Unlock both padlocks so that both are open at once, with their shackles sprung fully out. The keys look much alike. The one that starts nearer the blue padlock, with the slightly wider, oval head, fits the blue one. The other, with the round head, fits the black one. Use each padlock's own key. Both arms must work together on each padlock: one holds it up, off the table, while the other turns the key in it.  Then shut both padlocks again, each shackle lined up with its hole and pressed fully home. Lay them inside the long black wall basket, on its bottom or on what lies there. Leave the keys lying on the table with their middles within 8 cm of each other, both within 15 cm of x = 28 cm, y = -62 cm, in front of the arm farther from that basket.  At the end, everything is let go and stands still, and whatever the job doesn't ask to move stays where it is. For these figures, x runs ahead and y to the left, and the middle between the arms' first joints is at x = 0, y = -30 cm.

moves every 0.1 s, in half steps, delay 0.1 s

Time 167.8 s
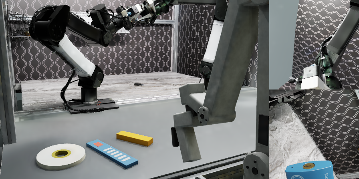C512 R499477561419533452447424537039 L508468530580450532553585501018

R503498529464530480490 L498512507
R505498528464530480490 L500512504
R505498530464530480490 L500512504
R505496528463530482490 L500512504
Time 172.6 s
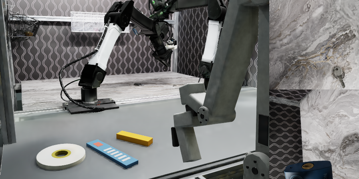C512 R501492610417550523554583513039 L548540599542581542566505425018

R493484533486526514490 L502572510471482518490
R496482534484526515490 L498574505469482521490
R495482532488522513490 L501562508475484518490
R495482532488524513490 L491568493479488517490
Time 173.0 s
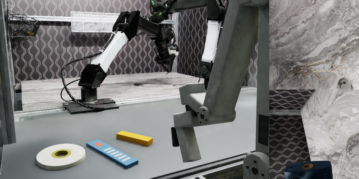C512 R500493613418551527552586496039 L551548604533587537572501431018

R495480530489524515490 L485564482482492514490
R494476528491522514490 L488556485487494510490
R495474526494518513490 L494546490490498508490
R494478528492520514490 L496544491492498507490
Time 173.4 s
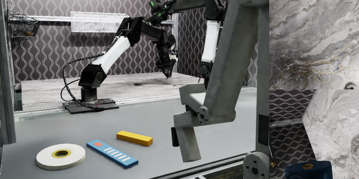C512 R501495616420551531548586481039 L550556604528591532575500434018

R495474532493522516490 L497540493496500506490
R493472533491524516490 L497534493
R495472532491524516490 L500532494
R495472532491524516490 L499532492
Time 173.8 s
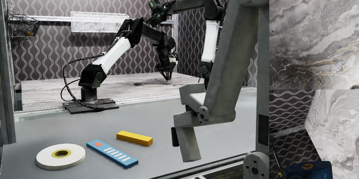C512 R501496619422552534543585468039 L549560604526592531576500435018

R496470534494524517490 L500528496
R495466530498520516490 L500528494
R495464526503514514490 L500524494
R493464520508508510490 L500522494
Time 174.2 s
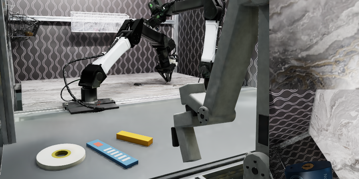C512 R501497621424553537536583456039 L549561604526592531576500435018

R493464516510504509490 L500520494
R493462516512502508490 L499520492
R492460514514502508490 L499520492
R492460514514502508490 L499520492
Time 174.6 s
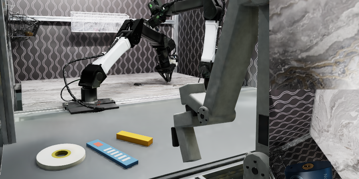C512 R501498622424553538534582454039 L549561604526591531576500435018

R492460514514500508490 L499520492
R492460514514500508490 L499522492
R492460512514500508490 L499522492
R492460512514500508490 L499522492
R492458512514500508490 L499520492
R492458512514500508490 L499520492
R492458512514500508490 L499520492
R492458512514500508490 L499520492
R492458512514500508490 L499520492
R494462511514500508490 L499520492
R497474508511500506490 L499520492
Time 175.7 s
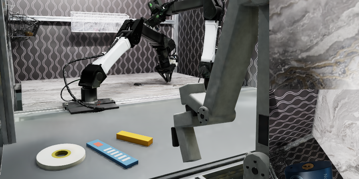C512 R500495623423551539532583455039 L549562604526591531576500435018

R499486503507500502490 L499516492
R501492502506500500490 L500514494
R500494500 L499512496
R500494500 L499512496
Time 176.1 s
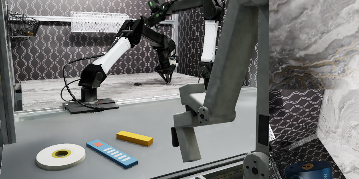C512 R500494624423549541531585456039 L549562603526592531576500435018

R500494500 L499512496
R501494502 L499512496
R500494500 L499512496
R500494500 L499512496
R500494500 L499510496
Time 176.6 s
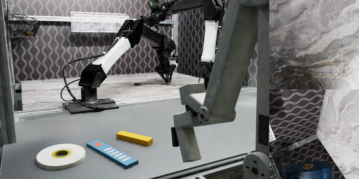C512 R500494624423549541531585457039 L549563603526592531576500435018

R502494499 L499510496
R499494498 L499508496
R499494498 L500512496
R500494500 L499514496
R502494499 L500514496
R502494499 L499512496
R499494498 L499510498498500501519
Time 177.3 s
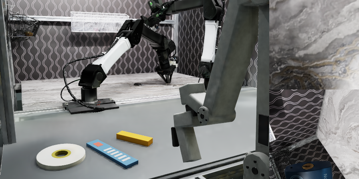C512 R500494624423549542531585457039 L549563603526592530576501435018

R499494498 L499510496496500501519
R499494498 L499510496496500501516
R502494499 L499508496
R502494499 L501504497
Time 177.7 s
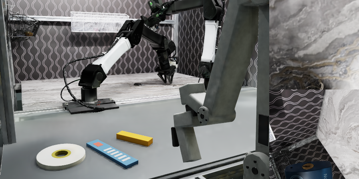C512 R500494624423549542531585457039 L549564603525592530576501435035

R502494499 L501502497
R500494500
R500494500
R500494500 L501496497
